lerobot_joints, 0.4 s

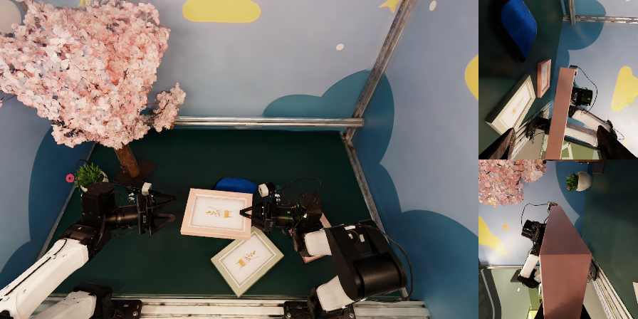R joints 12 87 18 67 -74 90, 231 -90 177, 7 100 0, -2 0 -100, 19. L joints -10 56 27 1 56 -72, 238 124 192, 35 -89 -28, 18 -23 96, 83. Camera -130 -75 868, 64 0 -77, 1 -100 0
{"right_j1.pos": 12.4, "right_j2.pos": 86.8, "right_j3.pos": 18.3, "right_j4.pos": 67.3, "right_j5.pos": -74.0, "right_j6.pos": 90.1, "right_grip.pos": 20, "left_j1.pos": -9.9, "left_j2.pos": 55.6, "left_j3.pos": 27.3, "left_j4.pos": 1.4, "left_j5.pos": 55.5, "left_j6.pos": -72.1, "left_grip.pos": 90}

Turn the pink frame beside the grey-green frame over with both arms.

{"right_j1.pos": 12.0, "right_j2.pos": 86.3, "right_j3.pos": 18.4, "right_j4.pos": 65.0, "right_j5.pos": -78.1, "right_j6.pos": 88.2, "right_grip.pos": 0, "left_j1.pos": -8.8, "left_j2.pos": 82.9, "left_j3.pos": 14.0, "left_j4.pos": 61.7, "left_j5.pos": 72.2, "left_j6.pos": -92.7, "left_grip.pos": 90}
